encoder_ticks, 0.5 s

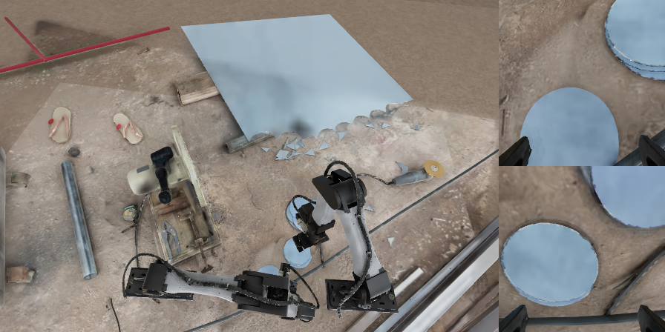R joints 25 148 45 12 0 0, 222 -207 74, -1 -1 -100, 42 -91 0, 93. L joints -95 173 100 -27 -39 -91, 74 -78 46, 65 7 -76, -7 -99 -15, 92. Camera -111 44 1224, 52 1 -85, 5 -100 2
2330,3730,2562,2181,2050,2048,93,966,4012,3190,1738,1599,1012,92

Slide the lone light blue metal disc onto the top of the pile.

2330,3730,2562,2181,2050,2048,93,957,4076,3239,1760,1593,1034,93
